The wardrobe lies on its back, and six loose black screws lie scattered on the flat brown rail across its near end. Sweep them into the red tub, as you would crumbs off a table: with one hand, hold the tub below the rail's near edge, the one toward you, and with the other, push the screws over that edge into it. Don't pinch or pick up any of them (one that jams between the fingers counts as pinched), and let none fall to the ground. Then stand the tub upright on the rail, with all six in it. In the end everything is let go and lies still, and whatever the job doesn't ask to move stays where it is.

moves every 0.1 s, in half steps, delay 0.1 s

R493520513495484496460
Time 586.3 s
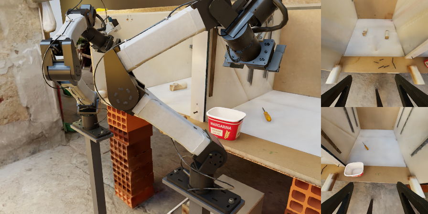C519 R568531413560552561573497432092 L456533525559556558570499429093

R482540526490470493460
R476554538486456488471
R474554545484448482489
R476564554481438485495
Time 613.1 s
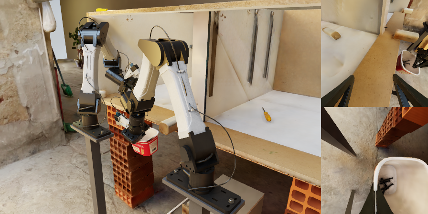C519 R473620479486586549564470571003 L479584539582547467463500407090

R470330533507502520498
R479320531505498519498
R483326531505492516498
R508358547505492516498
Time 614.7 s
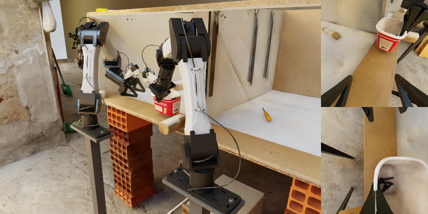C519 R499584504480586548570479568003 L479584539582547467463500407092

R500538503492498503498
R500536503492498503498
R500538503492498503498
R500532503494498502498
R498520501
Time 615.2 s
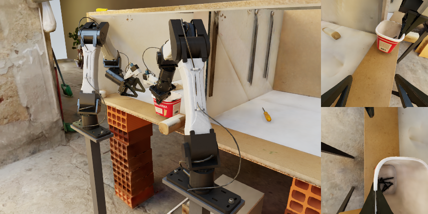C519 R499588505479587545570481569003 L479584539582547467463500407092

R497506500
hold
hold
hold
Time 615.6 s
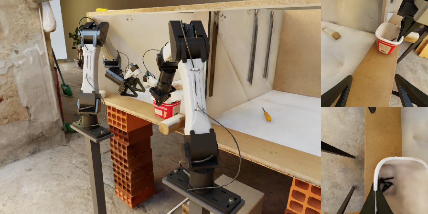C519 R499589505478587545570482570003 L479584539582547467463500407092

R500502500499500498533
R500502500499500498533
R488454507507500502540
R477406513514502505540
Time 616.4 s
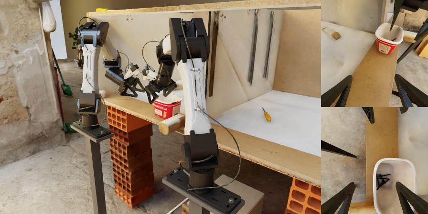C519 R498580504479588543570483569090 L479584539582547467463500407092

R459410463506502501500
R470436477506500501500
R487448493508502501500
R494450499510504500500
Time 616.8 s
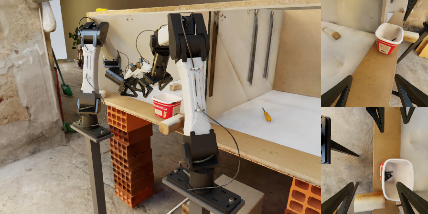C519 R493573498478589540568485571091 L479584539582547467463500407092

R494448502511504501500
R494448502511504501500
R493448500511504501500
R493448500511504501500
R494452502511502501500
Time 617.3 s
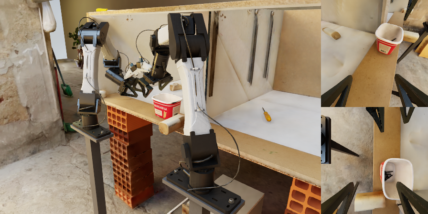C519 R493571498478589541569484571091 L479584539582547467463500407092

R496464501508502501500
R500484500
hold
R500506500
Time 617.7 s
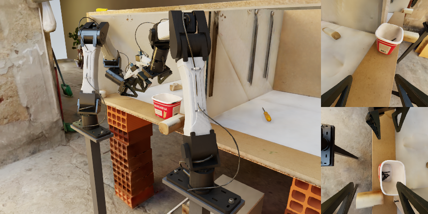C519 R492566498478586545570482569091 L479584539582547467463500407092

R500506500
R498506501
R498506501
R498504501
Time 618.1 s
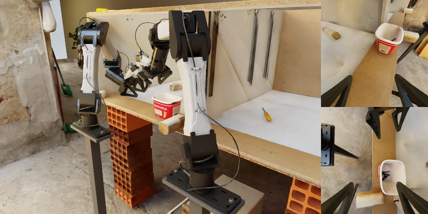C519 R492566498478587545570482569091 L479584539582547467463500407092

R498504501
R500504500
R500506500
R500506500
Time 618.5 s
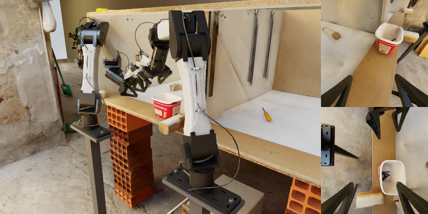C519 R492566498478586545570482569091 L479584539582547467463500407092

R500506500
R500506500
R500506500
R500506500
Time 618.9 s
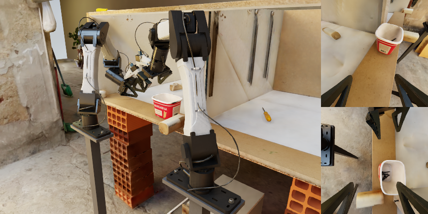C519 R492566498478586545570482569091 L479584539582547467463500407092

R500506500
R500506500
R500506500
R500506500
R500506500
R500506500
done
